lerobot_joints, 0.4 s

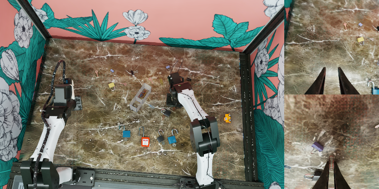R joints 19 128 96 -57 0 18, 400 -166 13, 0 0 -100, 1 -100 0, 9. L joints 3 84 58 -35 0 -6, 353 324 127, 48 3 -88, 15 -99 5, 29. Camera 61 -17 1226, 30 2 -95, 8 -100 0
{"right_j1.pos": 18.9, "right_j2.pos": 128.5, "right_j3.pos": 95.8, "right_j4.pos": -57.2, "right_j5.pos": 0.0, "right_j6.pos": 18.2, "right_grip.pos": 10, "left_j1.pos": 3.0, "left_j2.pos": 83.9, "left_j3.pos": 57.8, "left_j4.pos": -35.4, "left_j5.pos": -0.2, "left_j6.pos": -6.0, "left_grip.pos": 30}

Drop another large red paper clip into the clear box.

{"right_j1.pos": 23.8, "right_j2.pos": 118.4, "right_j3.pos": 104.6, "right_j4.pos": -62.2, "right_j5.pos": -1.2, "right_j6.pos": 44.8, "right_grip.pos": 5, "left_j1.pos": 3.0, "left_j2.pos": 83.9, "left_j3.pos": 57.8, "left_j4.pos": -35.4, "left_j5.pos": -0.2, "left_j6.pos": -6.0, "left_grip.pos": 31}
